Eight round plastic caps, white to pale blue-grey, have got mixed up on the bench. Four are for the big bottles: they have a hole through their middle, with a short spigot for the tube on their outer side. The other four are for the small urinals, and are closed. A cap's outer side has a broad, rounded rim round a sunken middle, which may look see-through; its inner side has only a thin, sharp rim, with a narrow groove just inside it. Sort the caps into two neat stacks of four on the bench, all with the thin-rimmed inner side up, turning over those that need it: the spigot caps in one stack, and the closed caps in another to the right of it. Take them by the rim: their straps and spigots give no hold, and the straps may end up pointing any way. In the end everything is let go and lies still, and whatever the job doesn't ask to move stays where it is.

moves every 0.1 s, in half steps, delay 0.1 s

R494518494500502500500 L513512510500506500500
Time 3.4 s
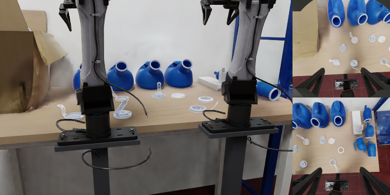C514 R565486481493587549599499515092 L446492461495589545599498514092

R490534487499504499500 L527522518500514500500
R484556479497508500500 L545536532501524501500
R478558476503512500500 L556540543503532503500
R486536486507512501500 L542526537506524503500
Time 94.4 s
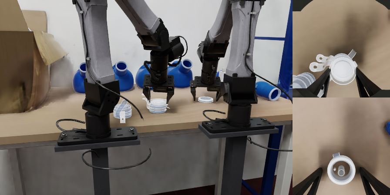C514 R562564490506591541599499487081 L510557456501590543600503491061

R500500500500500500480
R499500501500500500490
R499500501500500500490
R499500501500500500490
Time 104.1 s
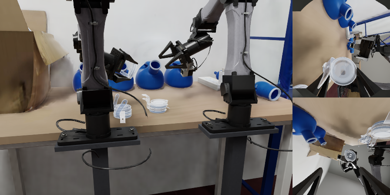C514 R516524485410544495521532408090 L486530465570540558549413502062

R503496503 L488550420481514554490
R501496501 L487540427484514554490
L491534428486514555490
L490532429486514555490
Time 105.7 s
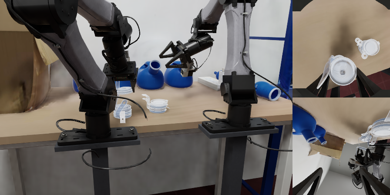C514 R517524485409542494521531407090 L480544445510587547599495489062

L480532472489494512490
L485538472487496507490
L489540471487498505490
L492532476490498504490
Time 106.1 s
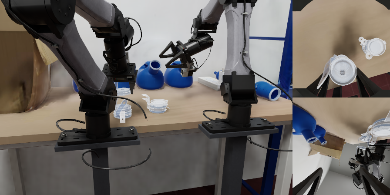C514 R517524485409542494521531407090 L478545444505588547600499490062

L494524480492498503490
L495520482493498502490
L495520482492500503490
L495520482493500502490
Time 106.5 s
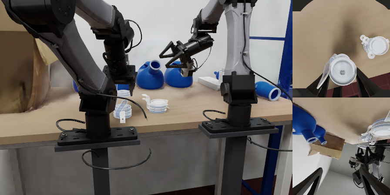C514 R517524485409542494521531407090 L478547444504589546600500491062

L497516483494500503490
L498510487
L497506492
L496504493
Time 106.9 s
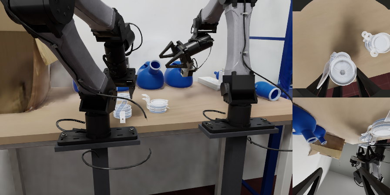C514 R517524485409542494521531407090 L478549442504590544600501490062

L496504493
L497504494
L497502494
L497502494
L498502496
L498502496
hold
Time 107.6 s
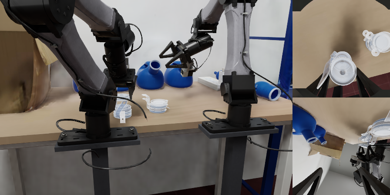C514 R517524485409542494521531407090 L478549442503590544600501491062

hold
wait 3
L502512513
L502524524
L503530525
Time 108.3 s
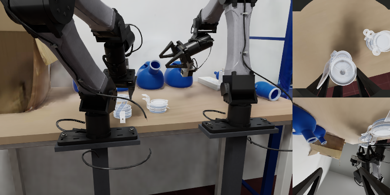C514 R517524485409542494521531407090 L477550441503591542600502491062

L506526528506500497490
L506510528511500494490
L508500530514500494490
L509494528514502494490
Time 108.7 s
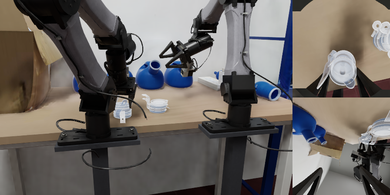C514 R517524485409542494521531407090 L477556441501593538600503491062

L508494524510502496490
L506494520510502496490
L507494518507502496490
L506494517507502496490
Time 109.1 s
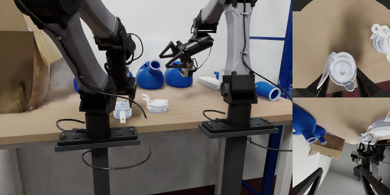C514 R517524485409542494521531407090 L477556442501592540600502491062

L506494517507502496490
L506494514507502496490
L506496511506502497490
L506498506
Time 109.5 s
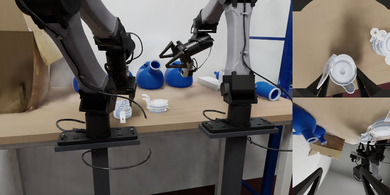C514 R517524485409542494521531407090 L477556444502591542600502492062

L503498503
L503500500500502500528
L501500499499502499528
L501500499499500499519
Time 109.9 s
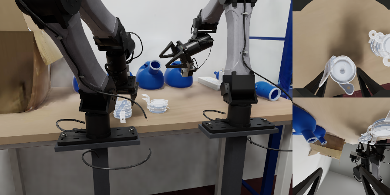C514 R517524485409542494521531407090 L478555445503590543600501491079

hold
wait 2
L500484500
L500466503
L502442507
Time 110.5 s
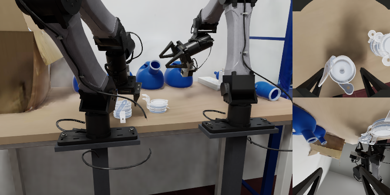C514 R517524485409542494521531407090 L478555444503590543600501491089

L503418511
L498416490
L492426462
L487454441492500503500
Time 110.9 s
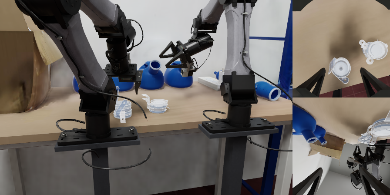C514 R517524485409542494521531407090 L479545447504589546600500491089

L487472441492500503500
L490486446492498503500
L493488458493498504500
L494490466494498503500
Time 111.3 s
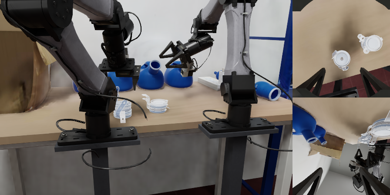C514 R517524485409542494521531407090 L478541441505589544599500490089

L491490472496496504500
L490488473497496503500
L490488473
L488490472
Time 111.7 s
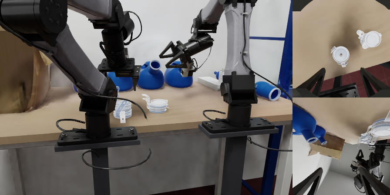C514 R517524485409542494521531407090 L478540437505590543599499490089

L491492478499496504500
L491494483497496506500
L490496487497496506500
L488496489497496506500
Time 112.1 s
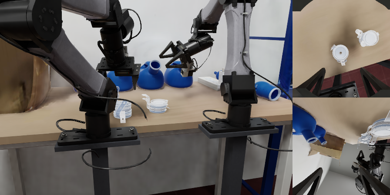C514 R517524485409542494521531407090 L478539436506589545599498489089

L490496490497496506500
L490494490497496506500
L493494493
L494492497
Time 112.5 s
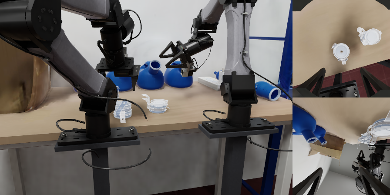C514 R517524485409542494521531407090 L477540435504590543600500491089

L497490500
L500490503
L500494503
hold
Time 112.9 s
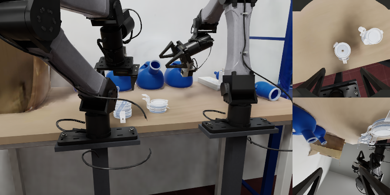C514 R517524485409542494521531407090 L476539434503590543600501492089

hold
hold
hold
hold
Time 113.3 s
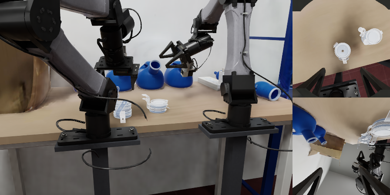C514 R517524485409542494521531407090 L476539434503590543600501492089

hold
hold
hold
hold
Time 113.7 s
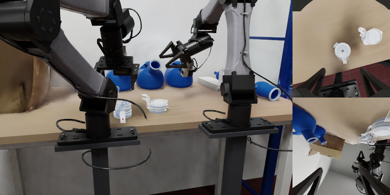C514 R517524485409542494521531407090 L476539434503590543600501492089

hold
hold
hold
hold
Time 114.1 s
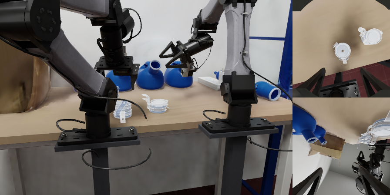C514 R517524485409542494521531407090 L476539434503590543600501492089

done
